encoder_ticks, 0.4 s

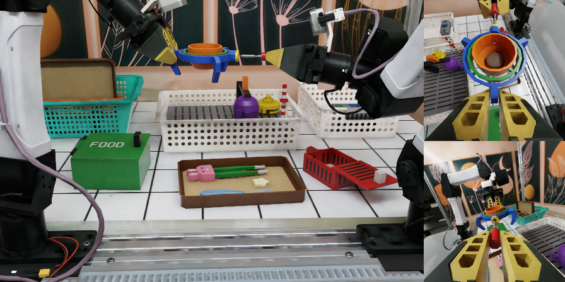R joints 17 72 15 76 -59 30, 224 -92 248, 24 96 16, 96 -20 -21, 14. L joints -19 97 95 -82 45 80, 264 91 241, -15 -69 -71, -98 22 0, 9. Camera -572 51 403, 93 -4 -37, -4 -100 0
2237,2867,2219,2915,1377,2384,14,1836,3147,3133,1113,2556,2963,9

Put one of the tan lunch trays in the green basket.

2244,2874,2227,2916,1377,2381,0,1836,3147,3133,1113,2556,2963,0
